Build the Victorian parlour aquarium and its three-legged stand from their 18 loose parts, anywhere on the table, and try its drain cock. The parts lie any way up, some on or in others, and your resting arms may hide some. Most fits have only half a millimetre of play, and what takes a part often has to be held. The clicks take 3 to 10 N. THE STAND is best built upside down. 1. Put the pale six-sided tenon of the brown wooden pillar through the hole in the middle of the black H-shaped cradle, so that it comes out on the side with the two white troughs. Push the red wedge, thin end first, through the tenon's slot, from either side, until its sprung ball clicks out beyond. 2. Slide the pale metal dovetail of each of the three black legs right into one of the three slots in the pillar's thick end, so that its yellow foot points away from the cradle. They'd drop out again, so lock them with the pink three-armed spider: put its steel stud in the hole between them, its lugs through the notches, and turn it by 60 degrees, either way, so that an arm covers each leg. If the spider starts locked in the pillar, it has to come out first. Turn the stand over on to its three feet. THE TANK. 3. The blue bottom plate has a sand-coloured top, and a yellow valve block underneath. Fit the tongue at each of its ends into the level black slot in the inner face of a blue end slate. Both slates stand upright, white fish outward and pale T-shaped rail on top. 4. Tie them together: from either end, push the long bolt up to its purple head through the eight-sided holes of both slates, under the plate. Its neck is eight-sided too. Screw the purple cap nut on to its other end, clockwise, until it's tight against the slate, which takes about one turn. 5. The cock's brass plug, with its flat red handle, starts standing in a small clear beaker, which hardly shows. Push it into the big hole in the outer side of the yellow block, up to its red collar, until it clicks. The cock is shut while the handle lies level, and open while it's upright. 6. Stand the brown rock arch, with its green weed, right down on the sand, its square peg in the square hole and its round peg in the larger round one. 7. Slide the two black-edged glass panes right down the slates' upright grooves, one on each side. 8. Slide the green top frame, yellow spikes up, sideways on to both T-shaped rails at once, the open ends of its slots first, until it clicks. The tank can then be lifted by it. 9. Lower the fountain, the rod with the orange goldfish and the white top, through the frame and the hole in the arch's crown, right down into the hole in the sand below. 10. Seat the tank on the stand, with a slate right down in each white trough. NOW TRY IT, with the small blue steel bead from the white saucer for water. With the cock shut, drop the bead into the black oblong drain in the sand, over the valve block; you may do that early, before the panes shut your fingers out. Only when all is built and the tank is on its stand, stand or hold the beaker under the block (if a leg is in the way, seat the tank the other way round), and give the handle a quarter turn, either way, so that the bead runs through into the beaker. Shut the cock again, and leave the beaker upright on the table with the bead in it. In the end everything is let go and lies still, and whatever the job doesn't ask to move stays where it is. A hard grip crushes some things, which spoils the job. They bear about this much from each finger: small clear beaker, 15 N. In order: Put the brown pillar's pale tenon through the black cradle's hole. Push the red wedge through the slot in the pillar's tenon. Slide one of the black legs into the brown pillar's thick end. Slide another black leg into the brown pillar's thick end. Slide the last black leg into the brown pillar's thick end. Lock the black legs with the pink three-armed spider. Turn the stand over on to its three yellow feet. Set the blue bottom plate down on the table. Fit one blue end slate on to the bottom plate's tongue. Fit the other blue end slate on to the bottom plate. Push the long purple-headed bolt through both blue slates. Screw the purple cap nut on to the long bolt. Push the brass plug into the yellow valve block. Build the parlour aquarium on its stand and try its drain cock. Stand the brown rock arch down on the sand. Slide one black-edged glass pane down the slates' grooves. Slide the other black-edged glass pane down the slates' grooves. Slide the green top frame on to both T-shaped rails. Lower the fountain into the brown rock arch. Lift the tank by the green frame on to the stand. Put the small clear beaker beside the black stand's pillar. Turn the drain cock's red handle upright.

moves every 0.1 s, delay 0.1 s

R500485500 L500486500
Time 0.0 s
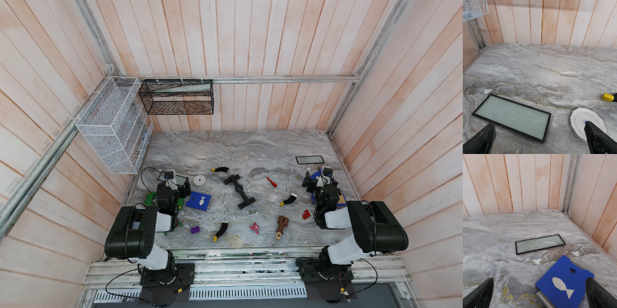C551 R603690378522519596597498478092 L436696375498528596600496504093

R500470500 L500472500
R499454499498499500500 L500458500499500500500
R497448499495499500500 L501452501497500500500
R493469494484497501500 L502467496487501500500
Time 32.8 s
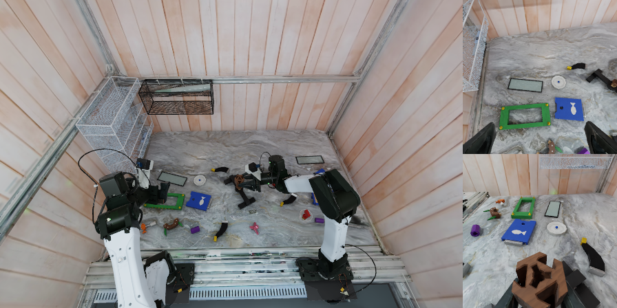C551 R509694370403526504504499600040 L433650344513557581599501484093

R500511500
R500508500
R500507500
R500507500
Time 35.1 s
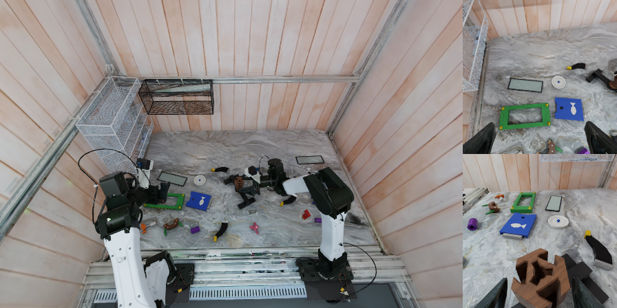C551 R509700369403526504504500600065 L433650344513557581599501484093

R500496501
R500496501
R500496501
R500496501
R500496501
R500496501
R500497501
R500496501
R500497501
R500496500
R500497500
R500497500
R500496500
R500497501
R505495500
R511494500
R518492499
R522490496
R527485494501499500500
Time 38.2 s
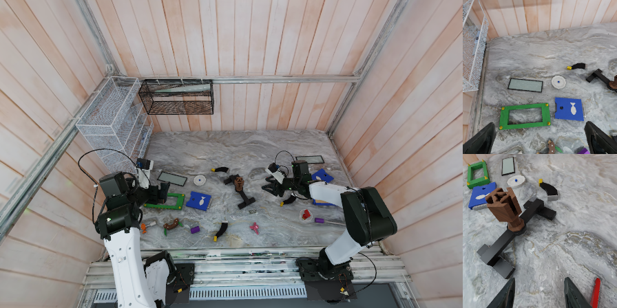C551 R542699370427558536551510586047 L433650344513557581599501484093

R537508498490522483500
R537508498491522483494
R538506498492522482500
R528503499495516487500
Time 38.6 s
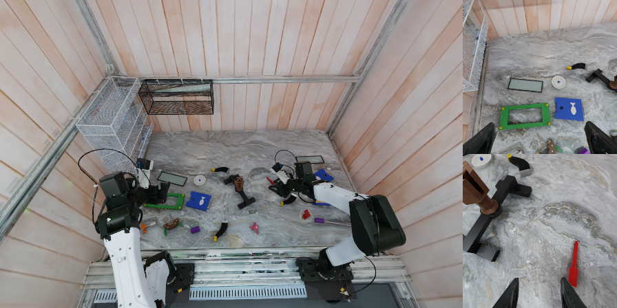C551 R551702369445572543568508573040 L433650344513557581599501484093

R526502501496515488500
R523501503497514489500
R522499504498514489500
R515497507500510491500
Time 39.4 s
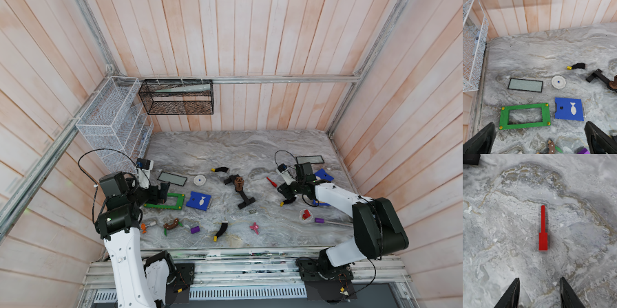C551 R561707369467583545582501557040 L433650344513557581599501484093

R495501512503501498500
R495499511503500499500
R495495511504500499500
R495492510504500500500
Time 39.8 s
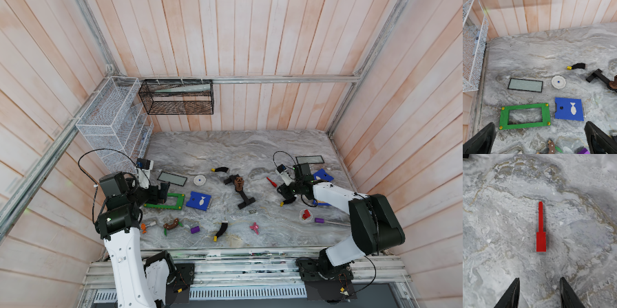C551 R561709369468584544583501556040 L433650344513557581599501484093

R496491510504500500500
R495491509504499500500
R495492508504499499500
R496492508504499499500
R496492508504499499500
R496492508504499500500
R495492508504499500500
R495492508504499500500
R496492508504499500500
R496493507504499500500
R495493507503499500500
R496493507503499499500
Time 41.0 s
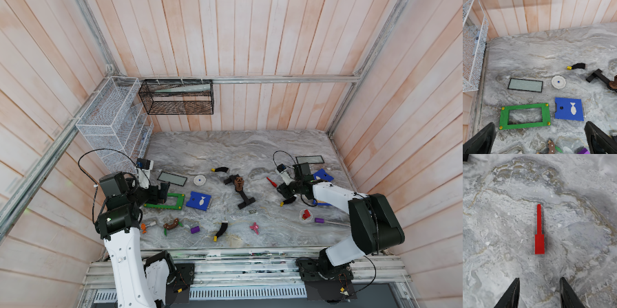C551 R561709370469583546583501556040 L433650344513557581599501484093

R496493507503499499500
R496493507503499499500
R496493506503499499500
R496493506503499499500
R496494506503499499500
R496494506503499499500
R496494506503499500500
R496494506503499500500
R495494506503499500500
R496494506503499500500
R496494506503499500500
R496494506503499499500
R495494506503499500500
R496493506503499500500
R496494506503499500500
R496494506503499499500
R496494506503499499500
R496493506503499500500
R495493506503499500500
R495494506503499500500
R496494506503499500500
R496494506503499499500
R495494506503499499500
R495494506503499500500
R496493506503499500500
R496493506503499500500
R496493506503499500500
R496493506503499500500
R496494506503499500500
R496494506503499500500
R496495505
R497496504
R497496504
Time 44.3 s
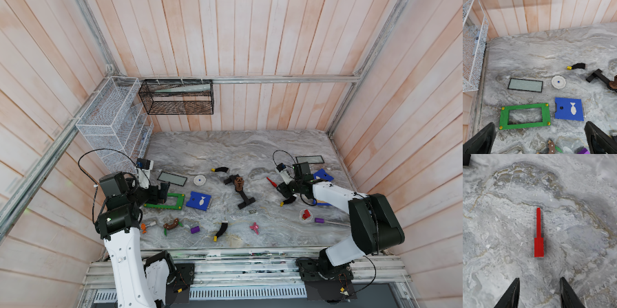C551 R561708371468583547583500556040 L433650344513557581599501484093

R498496504
R498496504
R498497503
R498497503
R498497503
R495504506
R493511509
R494512509
R495511509
R495507510
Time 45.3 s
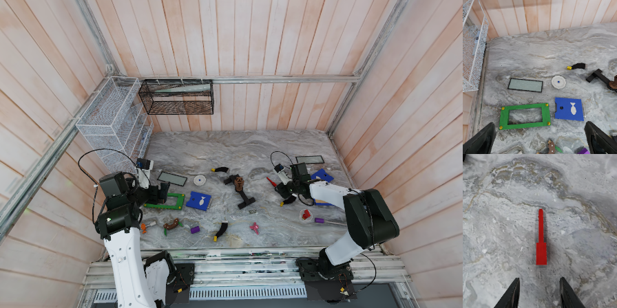C551 R559712372468583546582500557040 L433650344513557581599501484093

R495506509
R496505507
R496503507
R496503508
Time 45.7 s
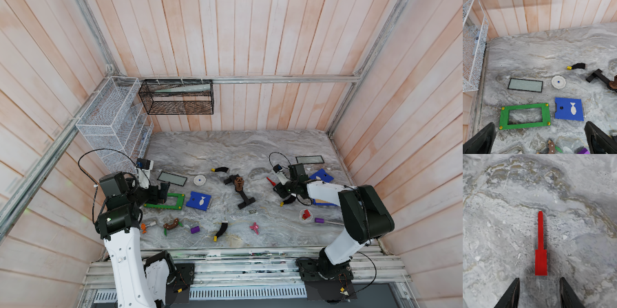C551 R558714374468583546582500557040 L433650344513557581599501484093

R496505508
R496506508
R497504506
R497501505
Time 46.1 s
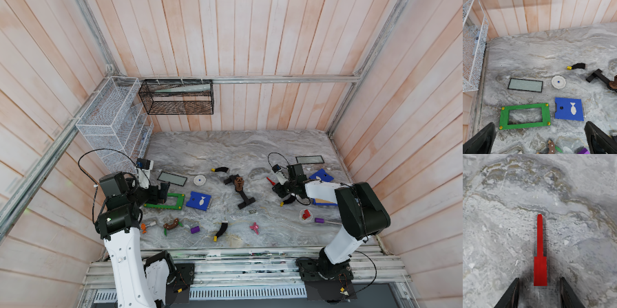C551 R557716375468582547582500557040 L433650344513557581599501484093

R498501503
R499501502
hold
hold
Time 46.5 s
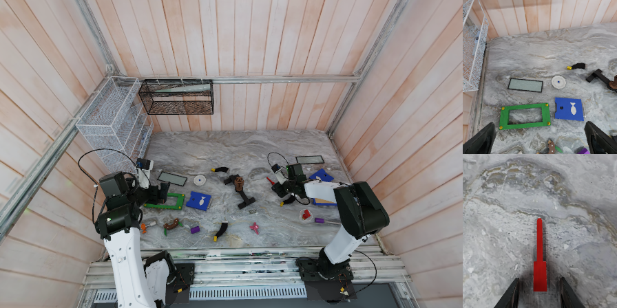C551 R557716376468582548583500557040 L433650344513557581599501484093

hold
hold
hold
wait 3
R500501499499500499460
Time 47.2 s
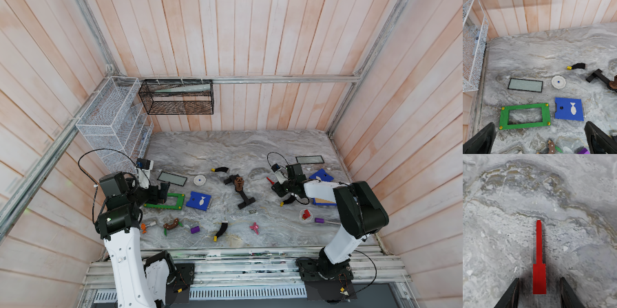C551 R557716376468582548583499556040 L433650344513557581599501484093

R500501499499500499460
R501501499499500499482
R501501498499500500489
R501501498499500500489
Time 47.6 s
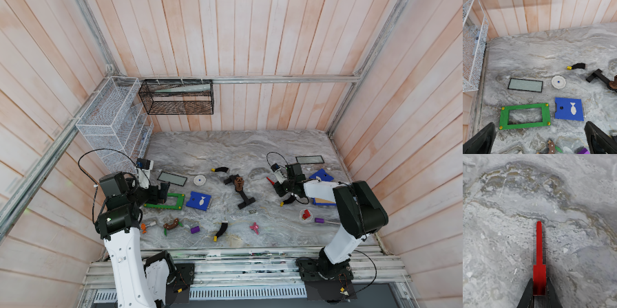C551 R556716377468582548583499556011 L433650344513557581599501484093

R501501498499500500489
R501501498
R501501498
R501501498
R501501498
R501501498
R501501498
R501501498
R501501498
R500501498
R500501498
R500501497
R500501497
R500501497
R500490497499499499490 L511507505499508500500
R500478498499498499490 L522514509499516499500
R496473498497491497490 L531522513499523499495
R493468501498484496490 L536526516499527499495
R488471503498478496490 L538525516501528499495
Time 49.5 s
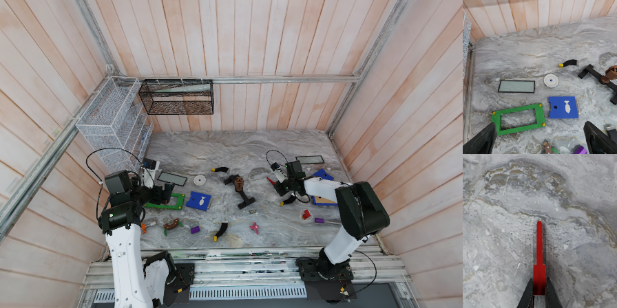C551 R556713376469584544581499559011 L438654346524559577596499472090

R487479500497474495490 L539521516504528499500
R488489496495472495490 L539520516505529498500
R489498494493471495490 L540519516506529498500
R489501493493470497490 L540519516506529497494
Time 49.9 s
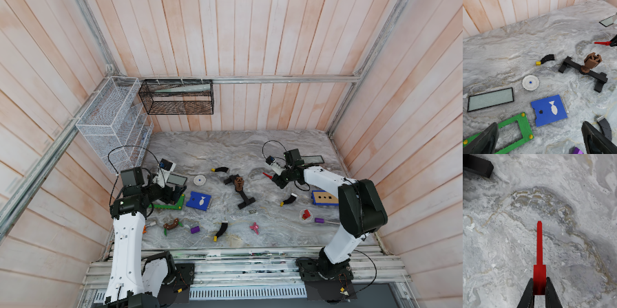C551 R552705379464587533563497578011 L450664351547559566583496445086

R489498493494470499490 L541520514507529496494
R489497494495470501490 L541520513507529495494
R488496494495470503490 L542518513508529494500
R487499494495470504490 L543519513509529493500
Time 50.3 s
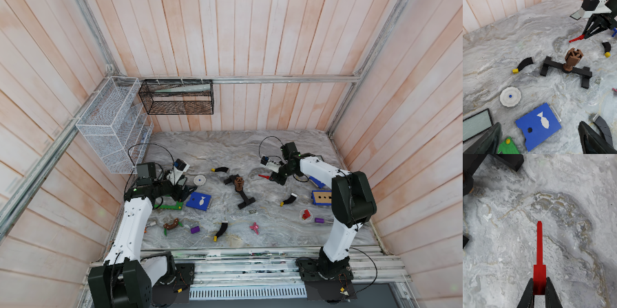C551 R548704381458589519540499592011 L461672357565556551565493425078

R487501493495470505490 L543520512508529492500
R491501491496477505490 L531512506507521494500
R492501490496478506490 L531511506508521493495
R491501491496477507490 L534509507509522492495
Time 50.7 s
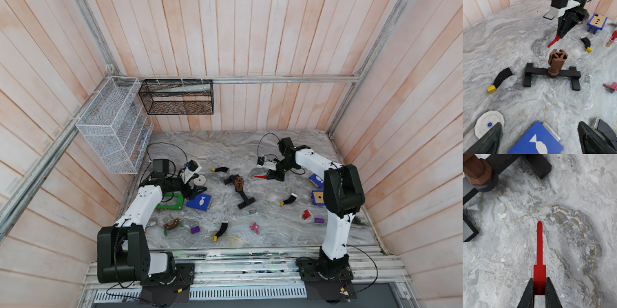C551 R545705381454588507519502598011 L470679361577552538549492413077

R492500494496481506490 L529508506507519492500
R491503494496480507490 L531509508506519491500
R491505491495478508490 L533506510508521490500
R492503492496482508490 L529502508508518491500
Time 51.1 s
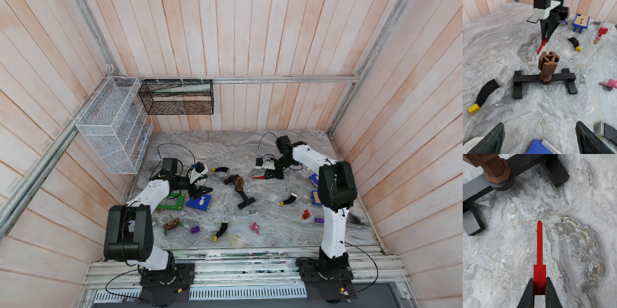C551 R542706382450586495498504600011 L479686364586545525531493405074

R491505492496481509490 L531508507507519490493
R491506490495480510490 L532508505506520488493
R492504493496483510490 L530506506505518489500
R492505491495484511490 L529508503504517489500
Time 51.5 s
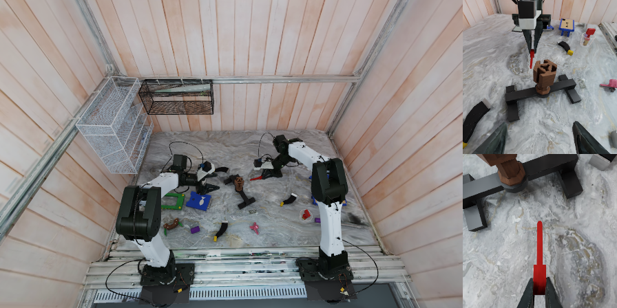C551 R539708384446583487480503598011 L488691369592538511514495401067

R493504488494486510490 L526504500504515490500
R493501491495487511490 L525504501504514490500
R494502491495488510490 L523504499502512491500
R497500489495492508490 L516502497501509492500
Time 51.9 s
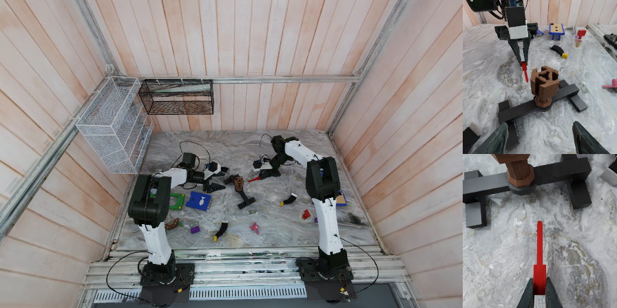C551 R537710384443580479467501594012 L494694371595532502503499400067

R497500490495493508490 L514500496500507494500
R497500490495493508490 L513498495500505495500
R496501492495493508490 L514499495499505495500
R497503492494494508490 L514500494498504496500
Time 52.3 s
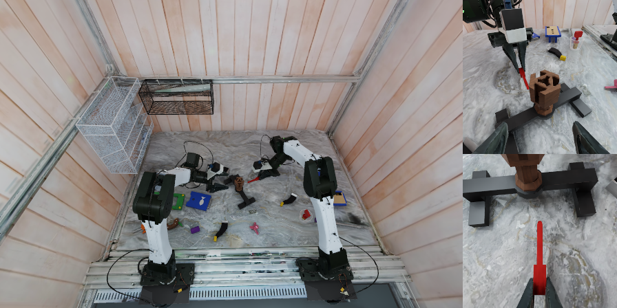C551 R535711384441577475460499592012 L497694371595530500499502400067

R497502491494494508490 L513503494496503496500
R497500491494494508490 L513504493496503497500
R497499491494495507490 L511507492495503497500
R499498491494497506490 L508508491494503498500
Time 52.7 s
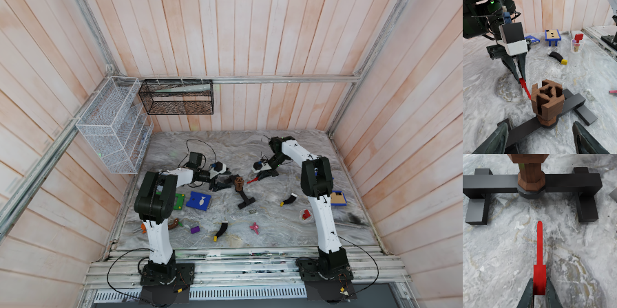C551 R534712385440575472454497589012 L501693372596528500498505400067

R500498490493498505490 L505509491493502498500
R500498490493499504490 L503508491493502498500
R501498491493500503490 L503507490494502499500
R501499490493501503490 L503507490494503499500
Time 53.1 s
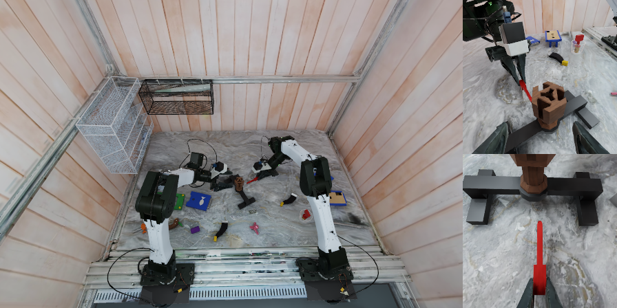C551 R534712385439574471453496588012 L501694372596528500499505400067

R501499491493501503490 L502508490494503499500
R501499491493501503490 L503507490494503499500
R501499491493501503490 L503508490494503499500
R501499491493501503490 L503507490494503499500
R501499491493501503490 L503507490494503499500
R501500492494500502490 L503507490494503499500
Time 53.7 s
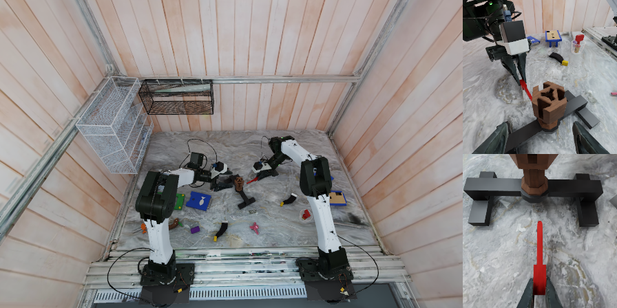C551 R534712384438573470453497588012 L501694372596528500499504400067

R501501493496500501490 L503507490494503499500
R500501496 L502507490494503499500
R500500497 L502506491495502499500
R500500497 L501503493496502499500
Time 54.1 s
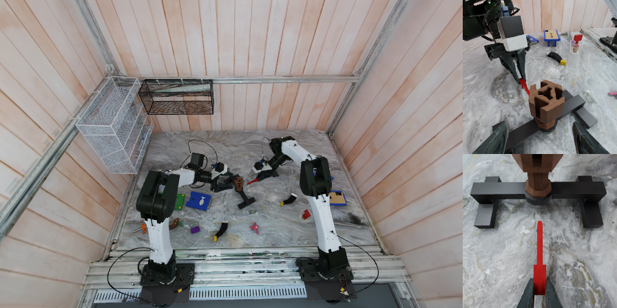C551 R534712383437571468453499588012 L502695371596528499498502400067

R500500497 L501501494498502499500
R500500497 L501501494498502499500
R500500497 L501501495
L501501495
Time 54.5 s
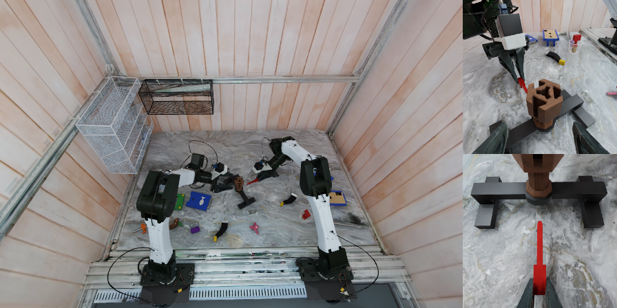C551 R534712382437571467453500588012 L502696371596528498498501400067

L501501495
R500498500 L501500496
R500498500 L501500496
R500498500 L501500496
R500498500 L501500496
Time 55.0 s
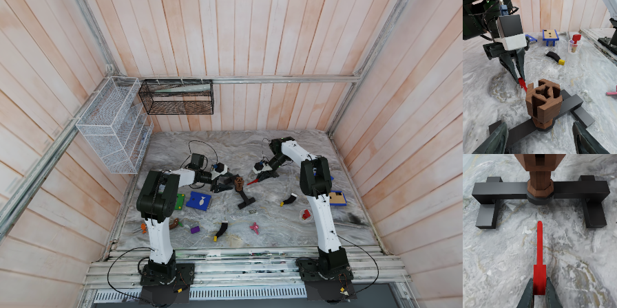C551 R534712382437571467453500588012 L502696371596528498498500400067

R500498500 L501500496
R500498500 L501500496
R500498500 L501501497
R500498500
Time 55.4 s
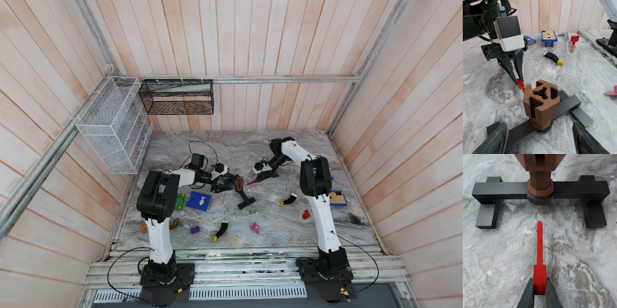C551 R534712382437571467453500588012 L502695370596527497496500400067

R500498500
hold
L506503499
L513504499
R500498500 L511503499
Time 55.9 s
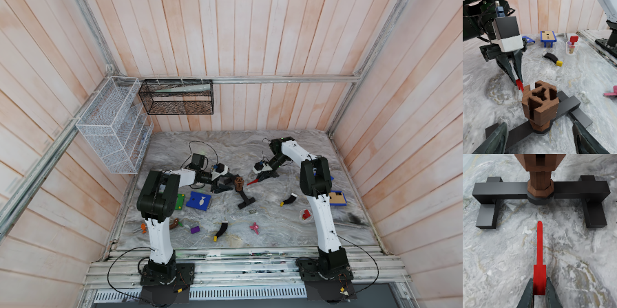C551 R534712382437571467453500588012 L503696370596527496496500400067

L512504501
L509503504
L510504505501497500500
L507504505501497501500
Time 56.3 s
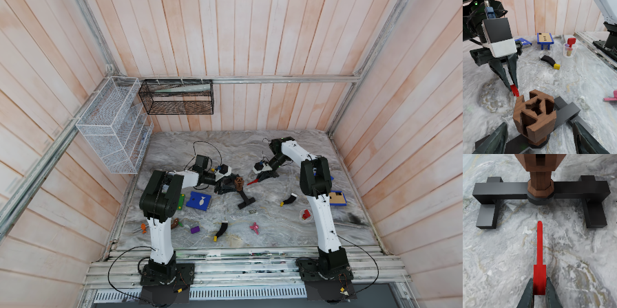C551 R534712382437571467453500588012 L507696368597525493493499400067

L506504506501496501500
L506504507501496502500
L507505507501496502500
L508506507501496502500
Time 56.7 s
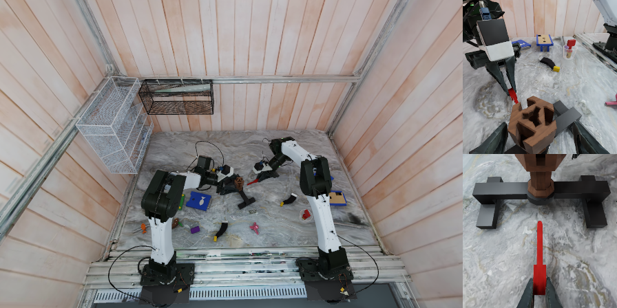C551 R534712382437571467453500588012 L509696368597524493493499400067

L506505507502496502500
L503504507502496502500
L501503507502496502500
L500503507501496502500
